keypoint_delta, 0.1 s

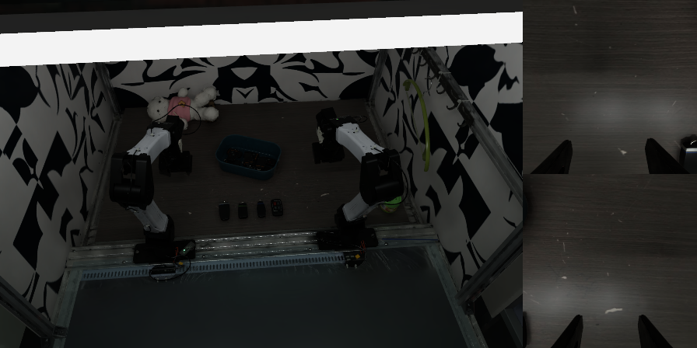R 220 1010 943, -4 95 32, 99 0 14, 48. L -295 1031 903, -1 98 19, 100 0 8, 65. Camera 1138, 0 75 66, 100 0 0

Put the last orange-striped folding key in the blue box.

done
